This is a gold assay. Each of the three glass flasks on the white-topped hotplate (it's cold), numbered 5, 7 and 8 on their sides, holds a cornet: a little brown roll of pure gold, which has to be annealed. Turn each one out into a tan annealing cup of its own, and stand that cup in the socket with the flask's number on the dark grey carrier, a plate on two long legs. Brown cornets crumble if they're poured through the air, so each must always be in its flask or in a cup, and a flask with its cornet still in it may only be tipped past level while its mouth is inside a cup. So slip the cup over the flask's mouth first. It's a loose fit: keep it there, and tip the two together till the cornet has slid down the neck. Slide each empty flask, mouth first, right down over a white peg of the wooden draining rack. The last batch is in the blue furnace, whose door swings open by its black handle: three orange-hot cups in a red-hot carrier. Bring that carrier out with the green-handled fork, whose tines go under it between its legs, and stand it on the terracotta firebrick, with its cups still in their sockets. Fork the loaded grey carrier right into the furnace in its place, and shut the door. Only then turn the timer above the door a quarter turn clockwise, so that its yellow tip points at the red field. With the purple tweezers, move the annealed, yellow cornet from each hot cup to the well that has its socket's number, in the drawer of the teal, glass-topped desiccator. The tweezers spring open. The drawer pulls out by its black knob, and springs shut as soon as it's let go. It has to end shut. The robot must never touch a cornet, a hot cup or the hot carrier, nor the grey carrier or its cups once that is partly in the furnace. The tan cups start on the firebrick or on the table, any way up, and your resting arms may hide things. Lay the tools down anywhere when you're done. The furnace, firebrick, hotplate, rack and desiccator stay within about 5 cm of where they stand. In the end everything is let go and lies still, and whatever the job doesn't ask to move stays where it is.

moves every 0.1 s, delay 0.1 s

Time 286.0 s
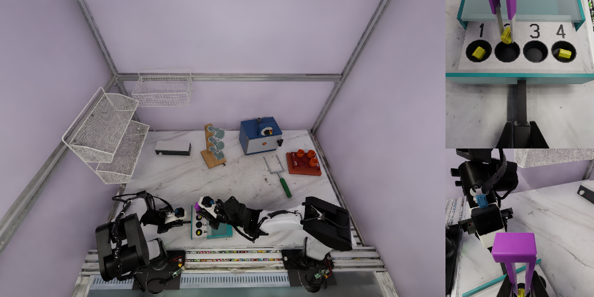C551 R476687320410533529530499595016 L458712315569572509511502401014

R499492501501501503500
R500494500
R500497500
R500497500
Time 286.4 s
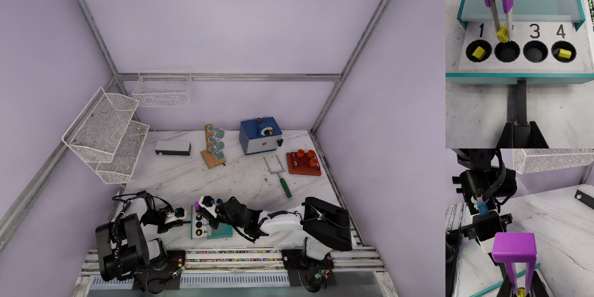C551 R476685320409530530531499595016 L458712315569572509511502401014

R500498500
R500498499
R500498500
R500498500
R500498500
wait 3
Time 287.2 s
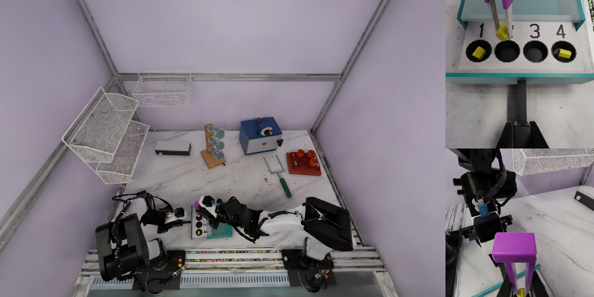C551 R476684320409529530532499595016 L458712315569572509511502401014

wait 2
R500503500
R500505500
R500510500501499500500
R500513500
R500515500
R500519500
R500520501
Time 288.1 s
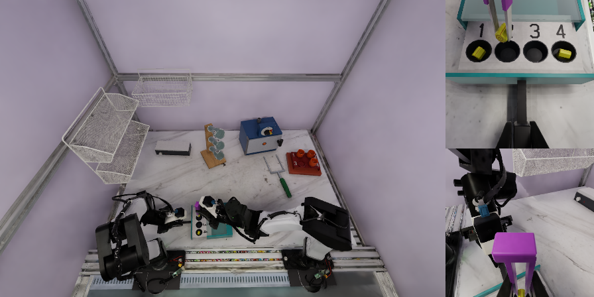C551 R476685320409528531532499595016 L458712315569572509511502401014

R500519501
R500516500
R500515500
R500514500
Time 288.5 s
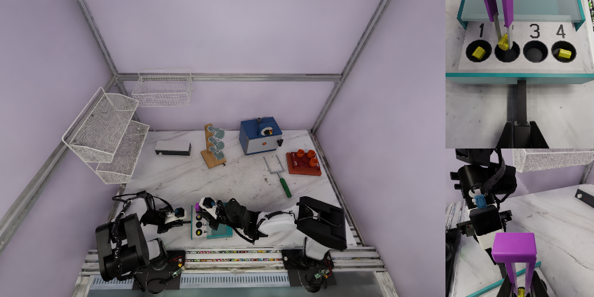C551 R475687320409528531532499595016 L458712315569572509511502401014

R501514501
R501513500
R501512500
R501512500
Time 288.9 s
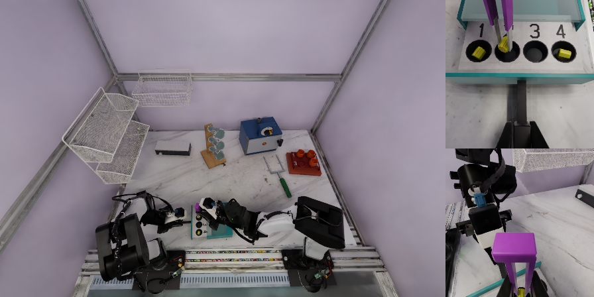C551 R475688320409528531532499595016 L458712315569572509511502401014

R501512500
R501511500
R501506500
R500500501
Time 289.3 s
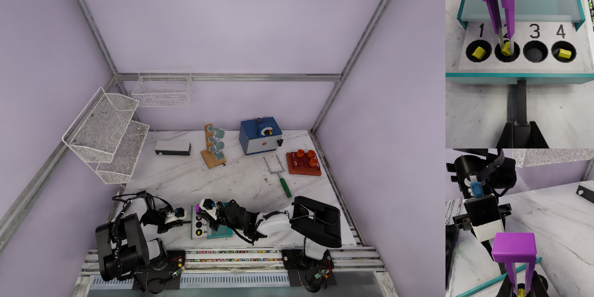C551 R476691320409529530531499595016 L458712315569572509511502401014

hold
R500500500500500501504
hold
hold
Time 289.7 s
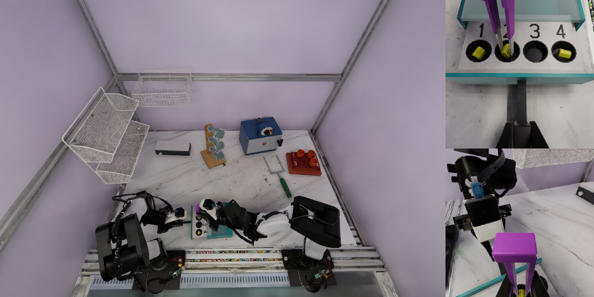C551 R476691320409528531531498595018 L458712315569572509511502401014

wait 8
R499496500
R499492501
R498480501
R497469501
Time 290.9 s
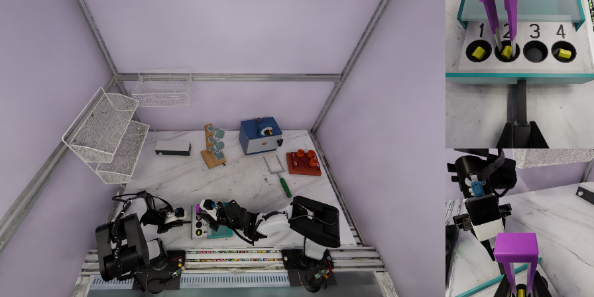C551 R476691320409529531531498595020 L458712315569572509511502401014

R497455501
R497445502
R503451504500501498500
R509463506498502494500
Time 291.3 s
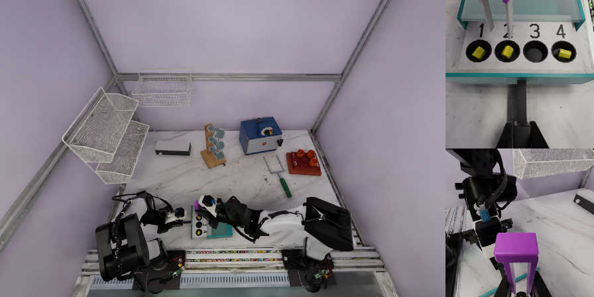C551 R475681321409527531531498595020 L458712315569572509511502401014

R518477510495504488500
R526487516494506485500 L501500500
R535493518492507482500 L503500501
R540496517492508481500 L504500501
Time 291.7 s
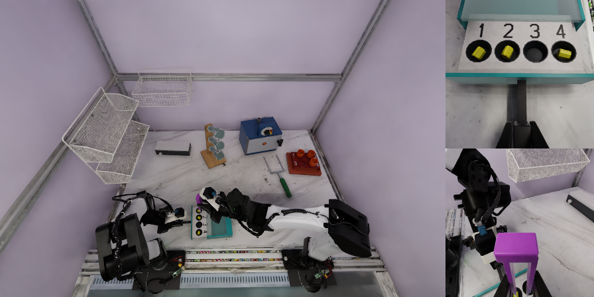C551 R480673324412535533535499594020 L458712315569572509511502401014

R544498514490508480500 L508500501
R547500512490508479500 L510500501
R549506512488509478500 L514500501
R550510511487509476500 L516501501
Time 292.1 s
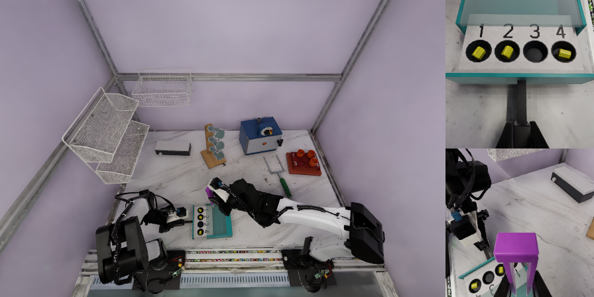C551 R491673330423552537543500590020 L460712315569572508510501401014

R550517512485510475500 L518501501
R550520512484510474500 L518501501
R550527513481511473500 L519501501
R550534513479512471500 L519501501
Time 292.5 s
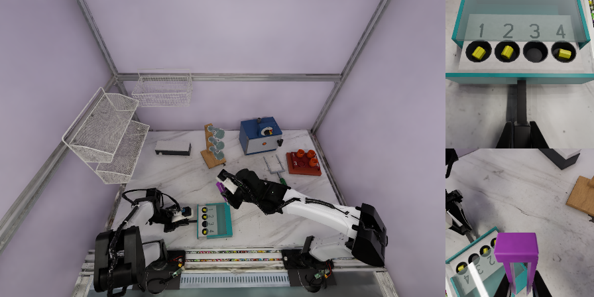C551 R504677337440571537553501585020 L465712316568572508510501401014

R551542513476513470500 L519501502
R553543512474514470500 L519501502
R555542510472514470500 L516501502
R556541508471515471500 L513501501
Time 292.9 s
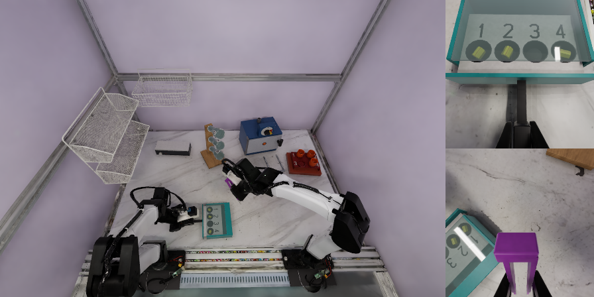C551 R514688345463588529564501577020 L470712316568573508510501401014

R557538502469515471500 L508501501
R559535497468515472500 L505501501
R559529492467515473500 L503501501
R560524487466515474500 L502501501
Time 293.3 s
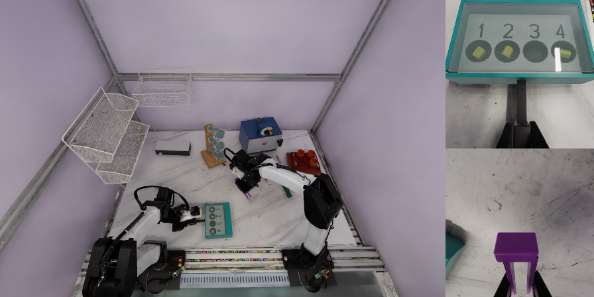C551 R529705353493600505577502564020 L473712316568572508510501401014

R553519482470512478500
R546515478473510481500
R533511476479506486500
R523509478484503489500
